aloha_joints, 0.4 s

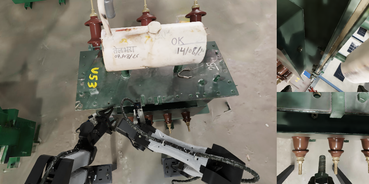R joints 57 83 48 -40 27 52, 219 -36 33, 51 -5 -86, 1 -100 6, 15. L joints -14 84 3 58 24 -108, 275 92 18, 72 -60 -35, 53 16 83, 76. Camera 58 -22 803, 38 -2 -92, -10 -100 -1
[-0.248, 1.458, 0.052, 1.012, 0.414, -1.892, 0.81, 0.992, 1.444, 0.842, -0.695, 0.476, 0.900, 0.16]

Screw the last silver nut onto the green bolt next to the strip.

[-0.248, 1.458, 0.052, 1.012, 0.414, -1.892, 0.81, 0.933, 1.482, 0.869, -0.598, 0.451, 0.843, 0.00]
